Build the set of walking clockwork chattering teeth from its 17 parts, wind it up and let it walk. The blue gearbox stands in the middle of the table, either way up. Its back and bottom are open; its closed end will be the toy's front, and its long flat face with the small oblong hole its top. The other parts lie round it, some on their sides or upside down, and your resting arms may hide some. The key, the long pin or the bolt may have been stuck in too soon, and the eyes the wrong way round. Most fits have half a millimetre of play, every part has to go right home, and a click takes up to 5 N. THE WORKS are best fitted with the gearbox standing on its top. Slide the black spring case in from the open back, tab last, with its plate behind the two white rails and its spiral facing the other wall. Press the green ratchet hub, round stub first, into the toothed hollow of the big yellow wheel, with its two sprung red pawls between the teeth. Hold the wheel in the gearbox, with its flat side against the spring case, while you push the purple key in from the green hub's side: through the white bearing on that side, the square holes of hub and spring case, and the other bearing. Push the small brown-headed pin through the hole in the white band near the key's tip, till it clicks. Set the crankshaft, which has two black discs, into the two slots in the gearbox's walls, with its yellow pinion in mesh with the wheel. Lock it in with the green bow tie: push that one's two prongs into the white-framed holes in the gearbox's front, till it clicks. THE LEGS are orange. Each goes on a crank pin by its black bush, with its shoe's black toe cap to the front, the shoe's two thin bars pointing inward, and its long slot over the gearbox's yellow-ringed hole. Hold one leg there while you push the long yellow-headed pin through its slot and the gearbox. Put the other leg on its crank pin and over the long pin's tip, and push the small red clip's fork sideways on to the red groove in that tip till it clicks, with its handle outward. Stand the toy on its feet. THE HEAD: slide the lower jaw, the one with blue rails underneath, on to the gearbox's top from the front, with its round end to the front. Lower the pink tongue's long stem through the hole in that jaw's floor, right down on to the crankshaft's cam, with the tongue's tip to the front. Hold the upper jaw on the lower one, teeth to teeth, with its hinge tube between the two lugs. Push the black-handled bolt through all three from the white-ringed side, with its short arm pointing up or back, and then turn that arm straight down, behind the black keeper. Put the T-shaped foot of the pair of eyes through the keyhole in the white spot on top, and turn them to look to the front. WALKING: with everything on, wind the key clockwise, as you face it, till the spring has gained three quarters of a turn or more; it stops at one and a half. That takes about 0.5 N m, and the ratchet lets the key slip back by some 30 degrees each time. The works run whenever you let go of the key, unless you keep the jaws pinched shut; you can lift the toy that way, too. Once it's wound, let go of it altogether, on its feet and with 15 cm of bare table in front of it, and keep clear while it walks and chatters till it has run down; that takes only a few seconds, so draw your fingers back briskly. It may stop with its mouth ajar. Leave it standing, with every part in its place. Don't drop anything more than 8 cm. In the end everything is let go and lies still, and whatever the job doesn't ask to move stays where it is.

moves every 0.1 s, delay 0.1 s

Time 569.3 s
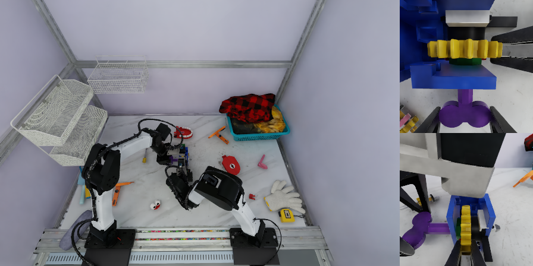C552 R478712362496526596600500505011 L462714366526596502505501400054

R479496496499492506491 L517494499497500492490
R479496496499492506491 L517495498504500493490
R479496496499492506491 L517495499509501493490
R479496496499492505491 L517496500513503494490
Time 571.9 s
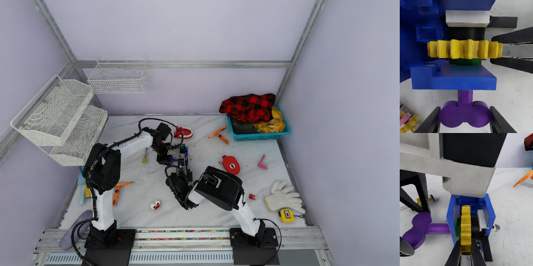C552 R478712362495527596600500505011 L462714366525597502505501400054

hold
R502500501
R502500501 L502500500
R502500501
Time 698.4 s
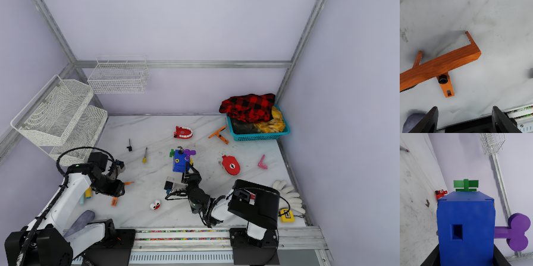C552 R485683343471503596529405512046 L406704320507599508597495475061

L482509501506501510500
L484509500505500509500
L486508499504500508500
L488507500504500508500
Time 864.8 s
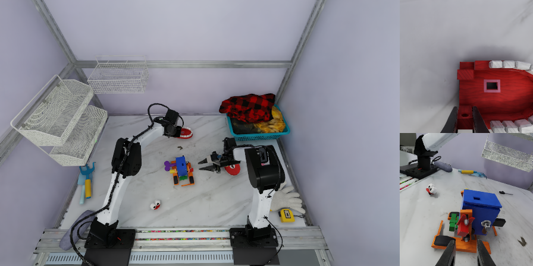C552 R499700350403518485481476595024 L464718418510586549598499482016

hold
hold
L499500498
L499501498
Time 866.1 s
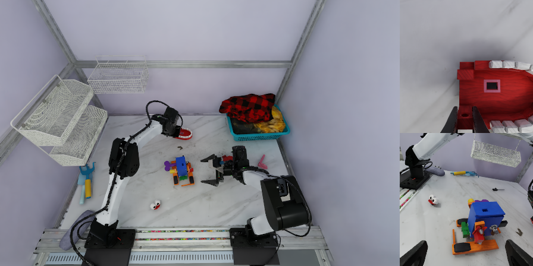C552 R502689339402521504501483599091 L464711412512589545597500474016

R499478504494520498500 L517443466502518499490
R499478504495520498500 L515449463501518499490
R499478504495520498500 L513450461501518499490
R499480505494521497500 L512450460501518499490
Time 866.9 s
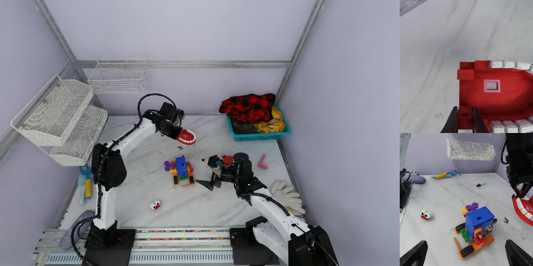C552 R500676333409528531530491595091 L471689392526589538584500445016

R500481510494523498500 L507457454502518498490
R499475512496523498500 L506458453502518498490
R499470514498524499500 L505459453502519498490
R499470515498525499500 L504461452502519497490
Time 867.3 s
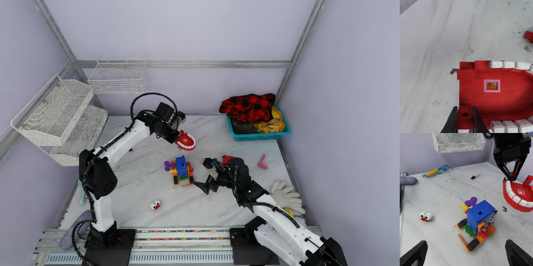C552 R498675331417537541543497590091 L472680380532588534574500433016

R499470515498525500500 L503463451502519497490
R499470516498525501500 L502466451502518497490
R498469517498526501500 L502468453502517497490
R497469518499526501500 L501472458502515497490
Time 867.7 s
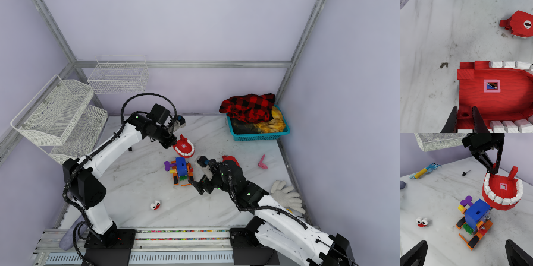C552 R495671330426544551557499582091 L472672367538588530562500421016

R497471518499525501500 L501476463501513497490
R501474518501521503500 L501481473501510498490
R499473518501521504500 L502485482501507498490
R496472517501520504500 L502488488500505498490
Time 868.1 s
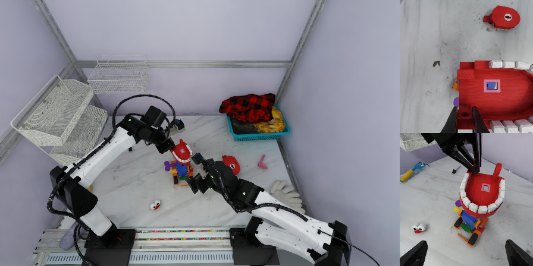C552 R494668331437550560569499573091 L471668359541587526554500416016

R492470516501519504500 L502489490500503498490
R494471515502517505500 L502488491500503497490
R496474515503516505500 L502488492501502497490
R495476515503515505500 L502488493501502497490
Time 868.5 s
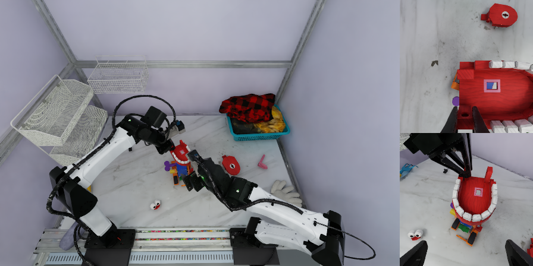C552 R491666332447553565577499564091 L471668358542587525552500415016

R493476515503514505500 L502489494501502498490
R492475515503514506500 L501493497
R493476514503512507500 L501497500
R495477512504510507500 L501497502
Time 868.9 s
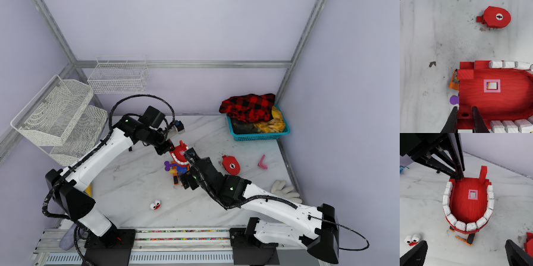C552 R490665333454556569582498557091 L472666356544587524550499413016

R497478511504508507500 L502497503
R496478510505506507500 L501498503
R495477510505505507500 L501500503
R495478510505505507500 L501501502
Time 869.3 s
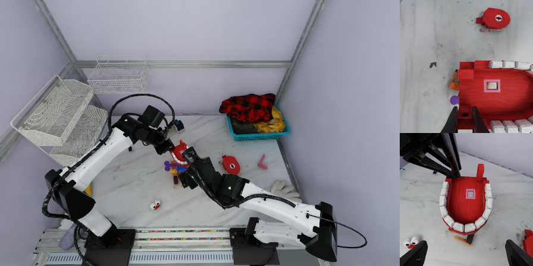C552 R490665334456556570584498554091 L472665356544586525550499413016

R495480508505504507500 L501501502
R496486506504503505500 L500502502
R496491504502501504500 L500503501
R497494502 L500504501
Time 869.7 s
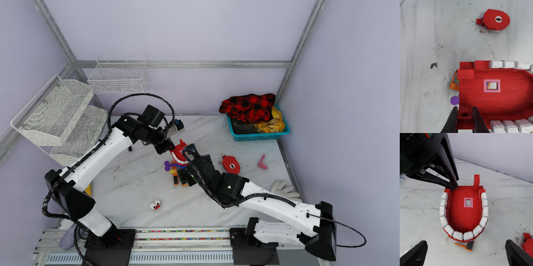C552 R489661336457552574586499551091 L472664356544586525550499413016

R498497501 L500504501
L500504501
L500504501
L500503501
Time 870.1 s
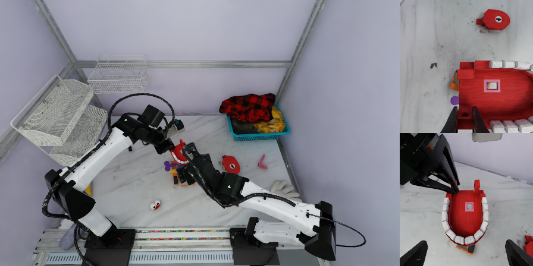C552 R489659336456550574586501551091 L472664356544586525550499413016

L500503501
hold
hold
hold
R497503504500500499500
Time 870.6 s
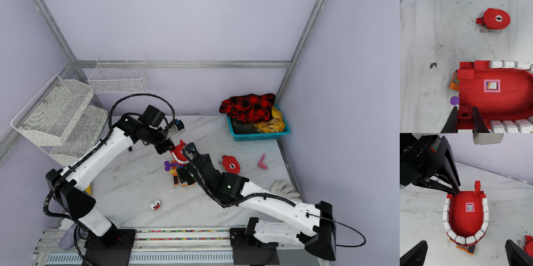C552 R489659336456550574586501551091 L472665356544586525550499413016

R494505509
R492507513
R491507515500501499500
R490505515
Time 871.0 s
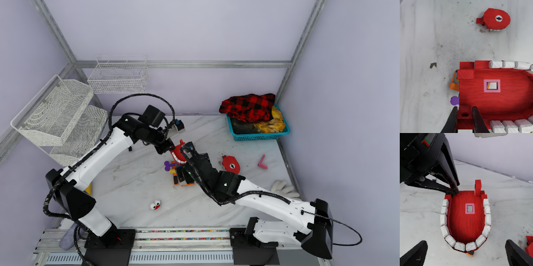C552 R487662339457552574587500550091 L472665356544586525550499413016

R490504515
R490505515
R490505515
R489505515
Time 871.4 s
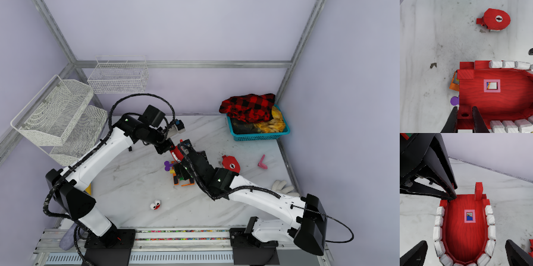C552 R485665343458553574587500549091 L472665356544586525550499413016

R490504514
R492502511
R493500509
R493499508
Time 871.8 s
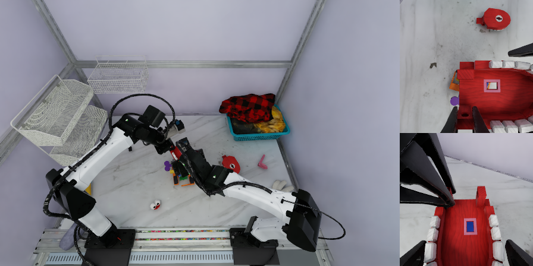C552 R483668347458553574587501549091 L472665356544586525550499413016

R493501509
R495501507
R495501507
R495501507
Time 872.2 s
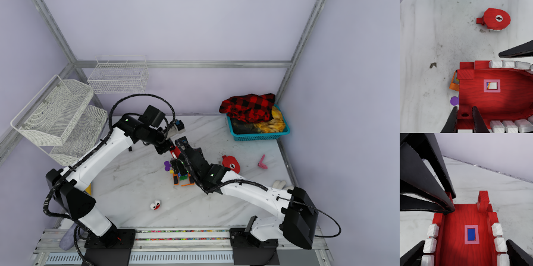C552 R481669349458552574587501549091 L472665356544586525550499413016

R495501507
R497501505
R498499503
R498497502
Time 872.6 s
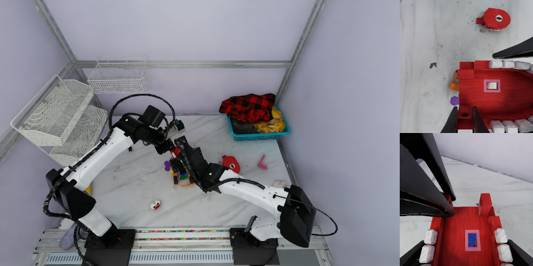C552 R480670350458552574587501549091 L472665356544586525550499413016

R499498502
R499498502
R499499502
hold
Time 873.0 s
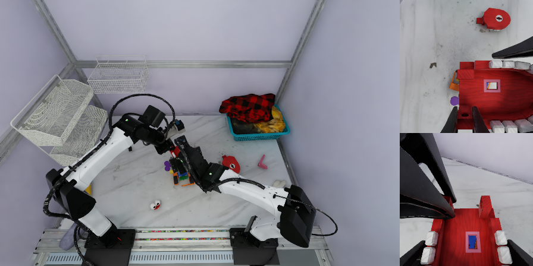C552 R480669351457551574587501550091 L472665356544586525550499413016

hold
R500500500501500500460
R500500500500500500460
R500500500500500500460
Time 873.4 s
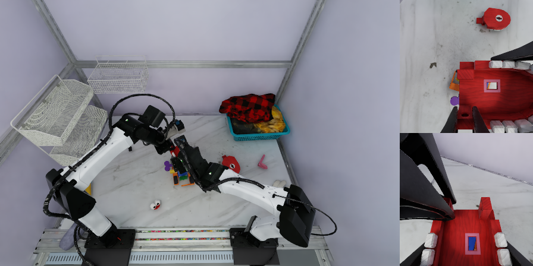C552 R480669351457551574587500550080 L472665356544586525550499413016

R500500500500500500460
R500500500500500500460
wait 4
L500499500500499500516
L500500500500499500516
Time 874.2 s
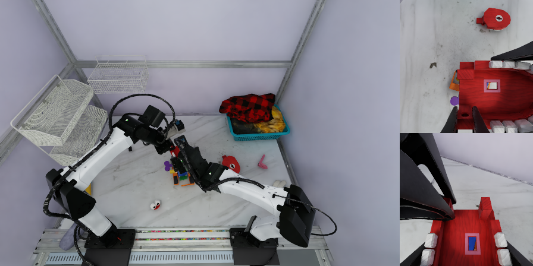C552 R480669351457551574587500550080 L472665356544586525550499413016

L500500500500499500514
hold
hold
hold
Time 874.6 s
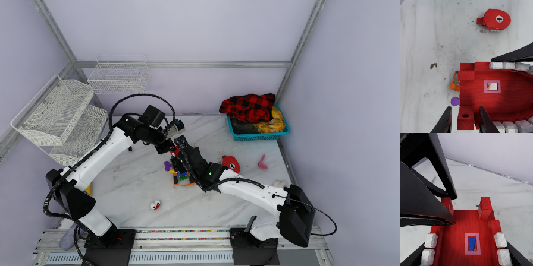C552 R480669351457551574587500550080 L472665357544586525550500414030

hold
hold
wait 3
R502508490501503501490 L496491496
R503516481501505501490 L491482494
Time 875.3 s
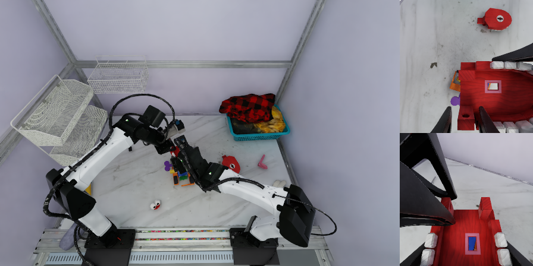C552 R480669351457551574587500550080 L472665356544586525551499414030

R506526472501509501490 L488478492501501499500
R510530467501512501490 L486473491502501498500
R513524472501513501490 L487474494504501497500
R516526472501514501490 L487479496506502493500
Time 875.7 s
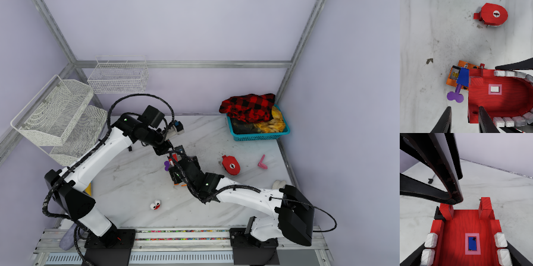C552 R478676342460551576588499547080 L470664354543588522550497414030

R517524474502516502490 L489489494507504490500
R518525475502516502490 L491499493506506489500
R518527474502516502490 L495509494507508486500
R520531474502518501490 L500513497509509482500
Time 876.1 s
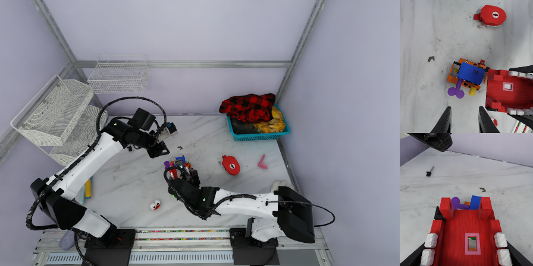C552 R479683332465550579592501540080 L465665351548585524550496414030

R520532477502516499490 L501511498509509482500
R522532477502516497490 L503511500512510479500
R525531479503516496490 L504511501515511475500
R525524486503514496490 L504505501513510480500
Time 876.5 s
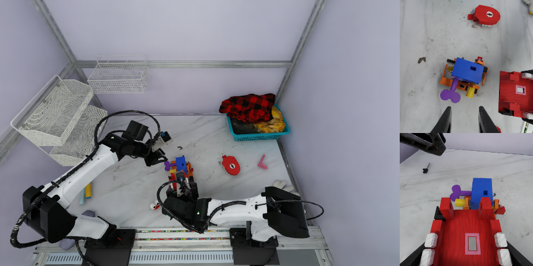C552 R478690323471549582595505531080 L462676348559577523546491412030

R523514495504511495490 L505504501514511479500
R521504503504508496490 L507504503517512476500
R518501504505506495490 L504503500514510480500
R516502503504505495490 L502507499514511479500
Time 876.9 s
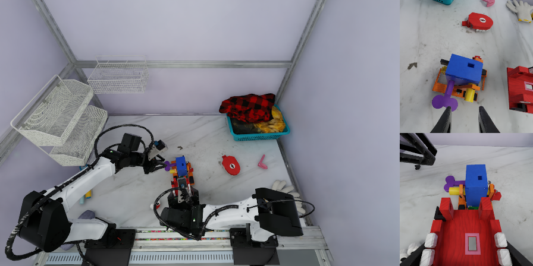C552 R480695320476550584597506524080 L461686346572565522540487409030

R516502503504504494490 L504502501516512477500
R514502502503503494490 L502503500514510480500
R511503501503502495490 L502504499513510482500
R507503500502501496490 L504501501513510483500
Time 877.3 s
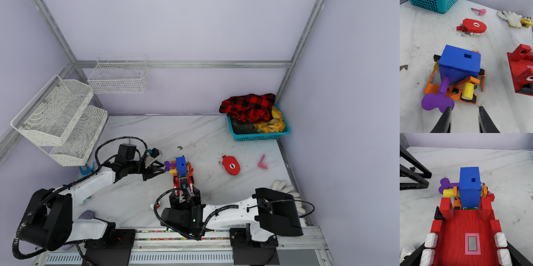C552 R483694321480548586598503521080 L459693344583552522533487407030

R505503499 L502504500512509484500
R503503499 L501504499511509486500
R501503499 L501499499511508487500
L501496500511507488500
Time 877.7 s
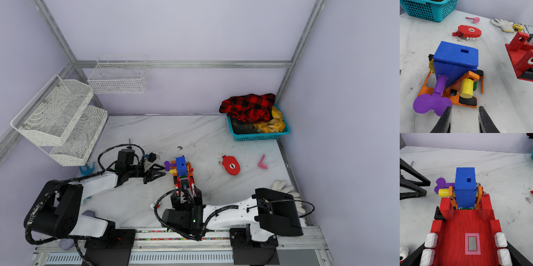C552 R485695321482547587598500520080 L459699343589541521528487405030

L501496499509507490500
L500497499508506491500
L499498499506506492500
L499500497506505492500
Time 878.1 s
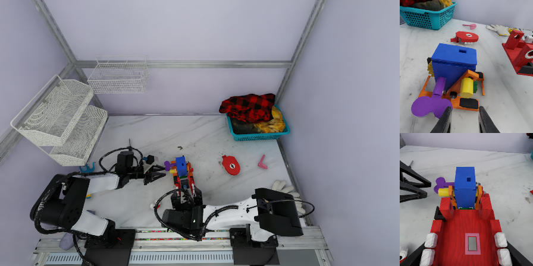C552 R485695321483547586598500520080 L459700343592533520524491403030

L499499497505505493500
L500497497504504494500
L500494499504504495500
L500494499503503496500
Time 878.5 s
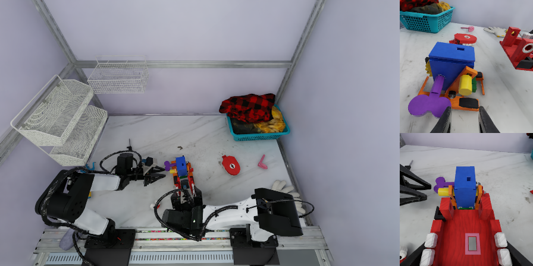C552 R485695321483547586598500520080 L459702343594529519522493403030

L499496498501503497500
L499497498500502497500
L499498498500502498500
hold
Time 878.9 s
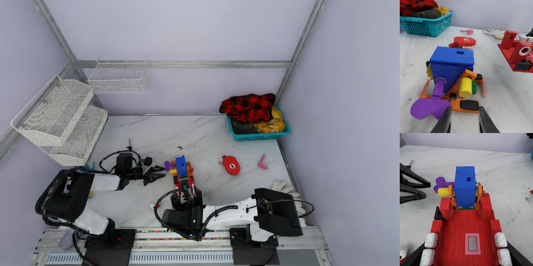C552 R485695321483547586598499520080 L459700343595527518520494402030

hold
hold
hold
hold
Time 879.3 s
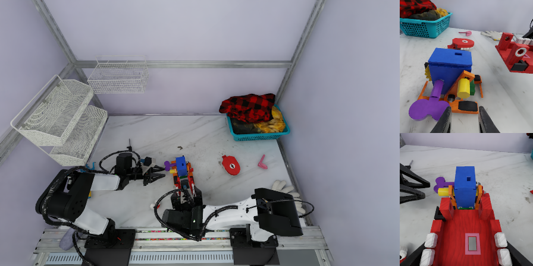C552 R485695321483547586598499520080 L459700343595525517519493402030

L508503503500500501510
L515505504501501501510
L515504505501500501506
L516501508
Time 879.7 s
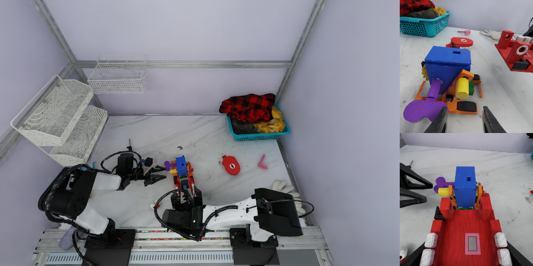C552 R485695321483547586598500520080 L461702342595526515517492402039

L514498511503497501500
L514499511503497501500
L512499512503497501500
L511497513503497500500
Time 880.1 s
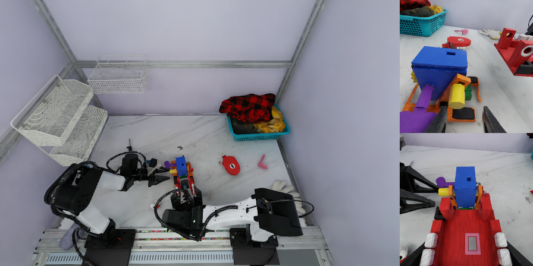C552 R484695321482547586598500520080 L465703342596526513516492402040

L511496513503497500500
L512496513504497500500
L511496512504497501500
L508495512504496501500
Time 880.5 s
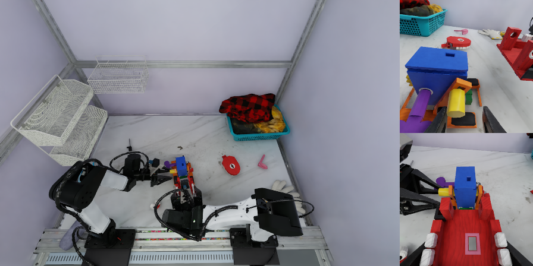C552 R484695321482547586598500520080 L467704342596526513516492402040

L505494512503496501500
L504494512503496500500
L504494511504497500500
L504494511504497500500
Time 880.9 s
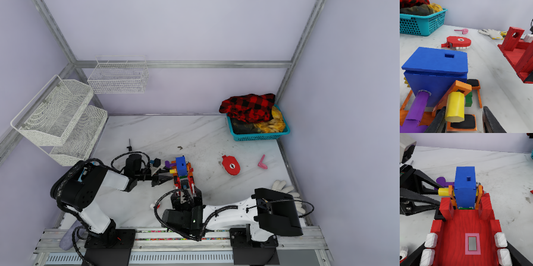C552 R484695321482547586598500520080 L468704342596526514516491402040

L503495510503497500500
L501496508503498500500
L500498505
hold
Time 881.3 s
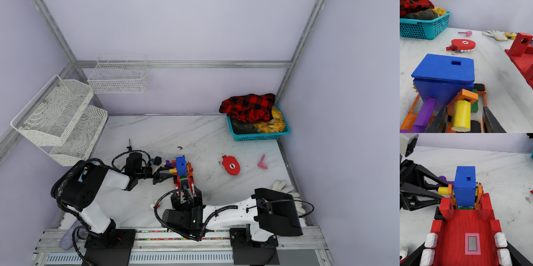C552 R484695321482547586598500520080 L469703345595526517519495402040

L500502498
L500502497
L500501497
L500501497
L500501498
L500501497
L500501498
L500501498
L500501498
L500501498
L500501498
L500501498
L500501498
L500501498
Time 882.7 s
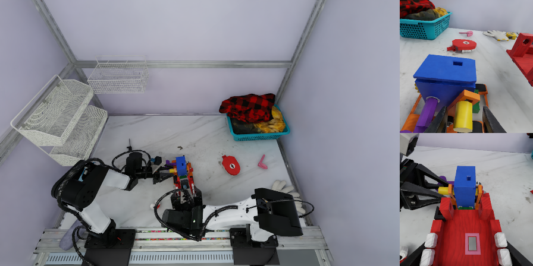C552 R484695321482547586598500520080 L469703346595526517519495402040

hold
hold
L500501499499500501460
L500501499499500501460
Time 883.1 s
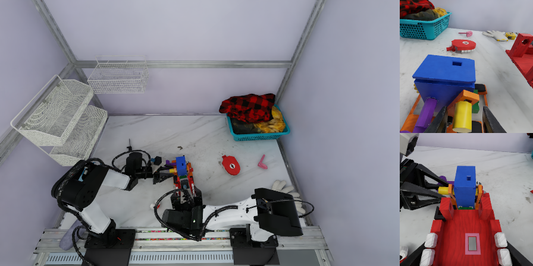C552 R484695321482547586598500520080 L469703345595526517519495402029

L500500499499500500481
L500500500500499500483
L500500500500499500483
L500500500500499500483
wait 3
